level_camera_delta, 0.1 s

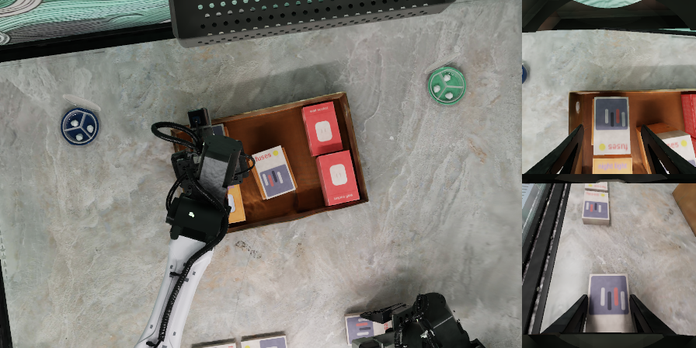R 203 1236 -243, -70 71 0, -11 -11 99, 56. L -91 1172 95, -6 85 53, 98 -5 19, 77. Camera 1273, 0 100 4, 100 0 0

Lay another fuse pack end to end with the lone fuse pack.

R495493494500496507487 L500502506502498503501
